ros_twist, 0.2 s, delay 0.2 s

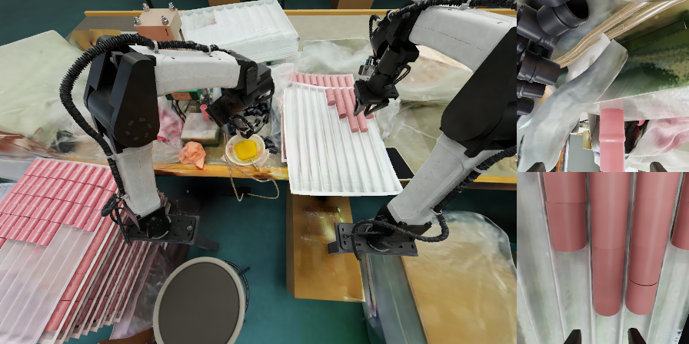R 360 -287 125, 0 0 -100, 3 -100 0, 30. L 366 172 105, 40 57 -72, -82 57 0, 66. Camera -86 1 555, 46 5 -89, 5 -100 -3

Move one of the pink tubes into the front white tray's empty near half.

right_twist: {linear: {x: -0.006, y: -0.002, z: -0.057}, angular: {x: 0.00, y: 0.01, z: -0.05}}
right_gripper: {position: 0.029}
left_twist: {linear: {x: 0.035, y: 0.068, z: -0.024}, angular: {x: 0.01, y: 0.01, z: 0.06}}
left_gripper: {position: 0.066}
